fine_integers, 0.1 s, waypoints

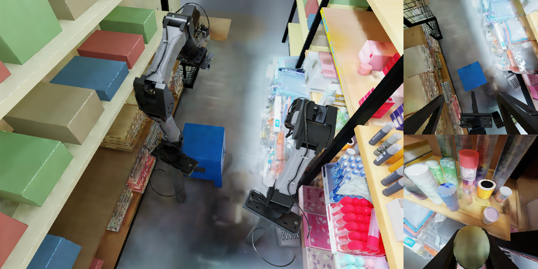R 418 -277 528, 51 -68 -54, -77 -63 7, 37. L 277 273 784, 50 -1 -87, 0 -100 2, 92. Camera -384 -143 1321, 53 31 -79, 52 -85 0
41760,-27745,52832,21943,-9900,11607,3700,27688,27256,78383,30222,110,8037,9200

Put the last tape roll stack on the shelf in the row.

42922,-30349,53680,20647,-10631,11235,0,27689,27255,78385,30220,102,8037,9200
